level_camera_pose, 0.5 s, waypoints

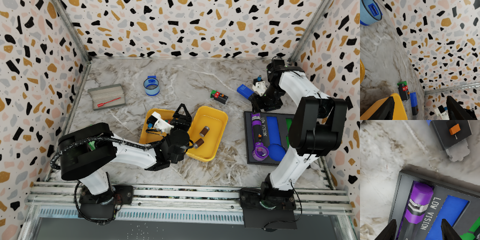R 331 753 477, -3 100 7, 98 2 21, 57. L -15 664 420, 8 8 99, 30 -95 6, 65. Camera 842, -2 87 50, 100 2 0
R583688369497600507598502521057 L496666355508508599530405506065

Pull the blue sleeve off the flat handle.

R588686398488598514573499568061 L496666355508508599530405506066
